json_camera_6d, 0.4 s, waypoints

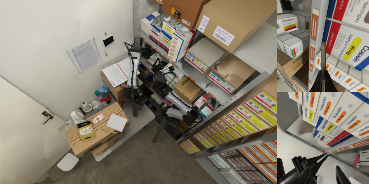R 151 -221 1175, 14 -94 31, 50 34 79, 43. L 121 -308 1239, 77 -17 61, 26 -79 -55, 7. Camera 1407, 0 -44 -90
{"right": {"position": [0.151, -0.221, 1.175], "rotation": [0.852, -0.046, -0.522, 0.505, 0.342, 0.793], "gripper": 0.043}, "left": {"position": [0.121, -0.308, 1.239], "rotation": [-0.581, -0.586, 0.565, 0.260, -0.792, -0.553], "gripper": 0.007}}

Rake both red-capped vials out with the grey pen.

{"right": {"position": [0.157, -0.243, 1.181], "rotation": [0.828, -0.016, -0.561, 0.523, 0.384, 0.761], "gripper": 0.042}, "left": {"position": [0.120, -0.309, 1.241], "rotation": [-0.584, -0.585, 0.563, 0.263, -0.793, -0.550], "gripper": 0.000}}
